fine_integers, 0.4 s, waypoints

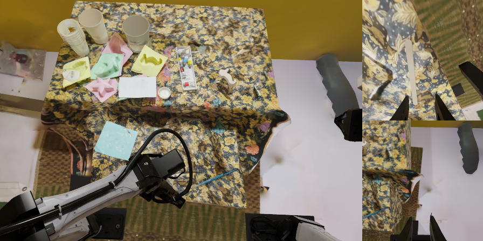R 274 -354 315, 47 0 -88, 1 -100 1, 20. L 134 115 46, -1 2 -100, -85 53 2, 32. Camera 74 23 816, 35 1 -94, 4 -100 0
27378,-35443,31500,30429,221,7633,1999,13449,11541,4635,15225,-27473,-424,3205

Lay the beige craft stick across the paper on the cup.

27378,-35440,31247,30441,222,7536,1974,14030,11246,4385,15280,-27464,-423,3147
